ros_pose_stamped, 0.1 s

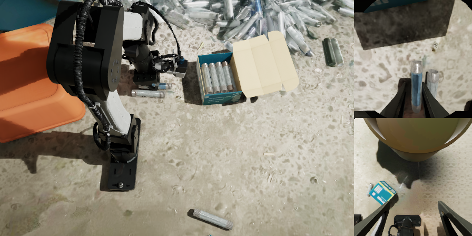R 277 -273 307, 44 0 -90, 1 -100 0, 94. L 67 451 17, 22 -2 -97, -2 -100 2, 30. Camera 145 1 750, -1 42 -91, 100 3 0
right_pose: {position: {x: 0.2774, y: -0.2732, z: 0.3073}, orientation: {x: 0.974, y: 0.007, z: 0.225, w: 0.000}}
right_gripper: {position: 0.0940}
left_pose: {position: {x: 0.0673, y: 0.4510, z: 0.0169}, orientation: {x: 0.994, y: -0.010, z: 0.113, w: 0.009}}
left_gripper: {position: 0.0297}

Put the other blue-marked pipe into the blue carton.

right_pose: {position: {x: 0.2774, y: -0.2730, z: 0.3074}, orientation: {x: 0.974, y: 0.007, z: 0.225, w: 0.000}}
left_pose: {position: {x: 0.0672, y: 0.4513, z: 0.0168}, orientation: {x: 0.994, y: -0.009, z: 0.112, w: 0.009}}
left_gripper: {position: 0.0306}
